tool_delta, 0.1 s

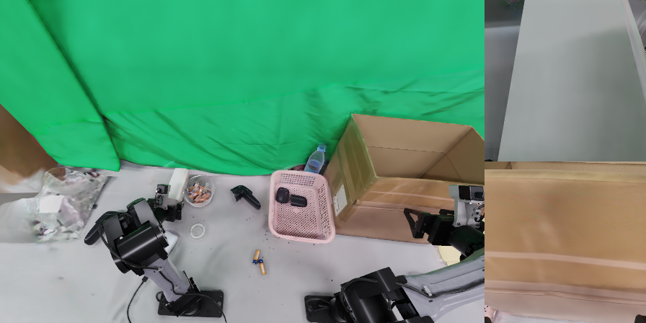R 488 508 243, 2 53 85, 100 1 -3, 92. L -281 794 425, 17 50 85, 98 -1 -19, 90. Camera 817, 1 78 63, 100 -1 0

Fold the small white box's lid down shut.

R500500500 L499499501501500500501
